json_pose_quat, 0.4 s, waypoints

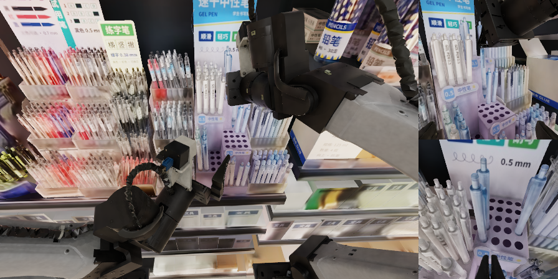R 335 -93 327, 91 15 -40, 18 -98 3, 5. L 189 -12 249, 83 -52 20, -52 -85 -2, 93. Camera -84 -1 544, 72 -5 -69, -4 -100 2
{"right": {"position": [0.335, -0.093, 0.327], "rotation": [0.034, -0.832, -0.083, -0.548], "gripper": 0.005}, "left": {"position": [0.189, -0.012, 0.249], "rotation": [0.206, 0.607, -0.179, 0.746], "gripper": 0.093}}

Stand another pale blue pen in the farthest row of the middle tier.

{"right": {"position": [0.338, -0.093, 0.309], "rotation": [0.043, -0.819, -0.078, -0.567], "gripper": 0.000}}
